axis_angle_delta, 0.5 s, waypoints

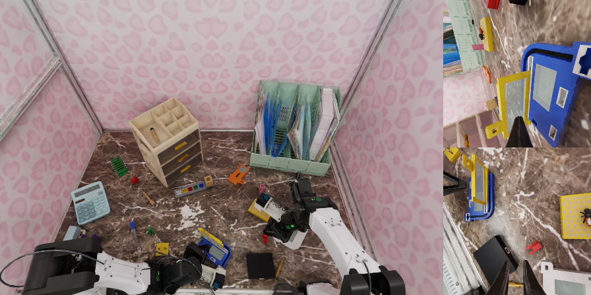R 201 -198 111, 7 53 -85, 78 -56 -28, 19. L 158 7 53, 69 -48 -54, -45 31 -84, 0. Camera -103 -57 912, 63 2 -77, 1 -100 -1

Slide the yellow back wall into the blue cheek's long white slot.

right position: -0.6 3.2 0.4; rotation: 0.02 0.89 0.46 8.2; gripper: 1.9
left position: 0.0 0.0 0.0; rotation: -0.98 -0.19 -0.01 0.2
